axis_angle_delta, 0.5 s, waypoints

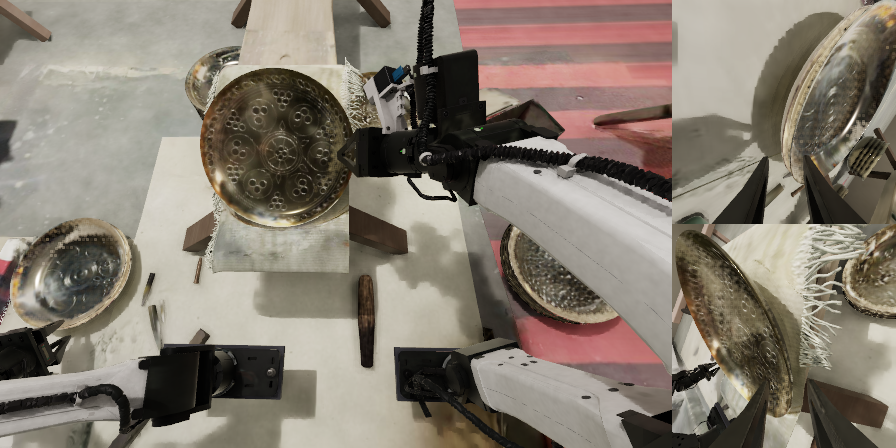R 337 -20 301, 41 63 -66, 36 -77 -53, 39. L 57 592 61, 54 10 -84, 82 18 55, 34. Camera 57 -2 708, 36 2 -93, 1 -100 -1

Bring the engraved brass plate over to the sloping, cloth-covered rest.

right position: 1.0 0.0 0.2; rotation: -0.17 -0.82 -0.55 2.9; gripper: 3.8
left position: 0.2 0.8 -0.2; rotation: 0.99 0.12 0.06 2.7; gripper: 3.4
